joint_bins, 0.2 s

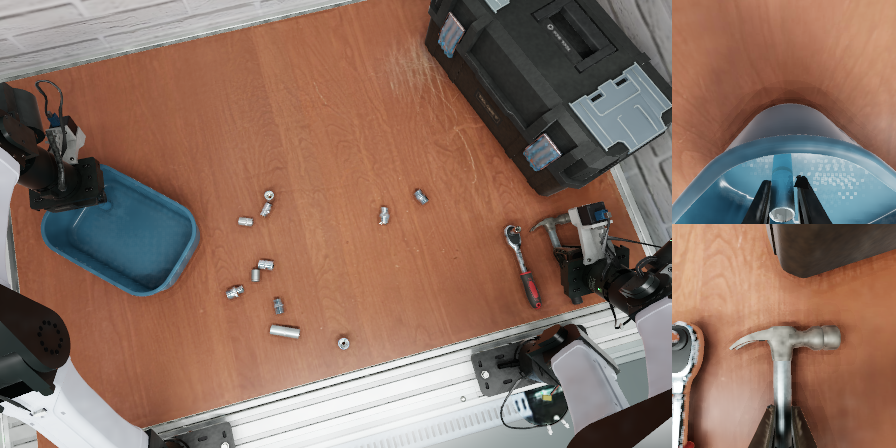R joints -60 61 17 -28 -27 -55, 157 -418 19, 52 0 -85, -1 -100 -1, 13. L joints 5 133 113 -71 0 7, 446 348 52, -1 1 -100, -6 -100 -1, 14. Camera 153 -1 768, 20 -6 -98, -25 -97 0

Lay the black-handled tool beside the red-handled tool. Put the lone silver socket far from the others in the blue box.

130 127 128 128 129 130 0 128 128 128 128 128 128 0
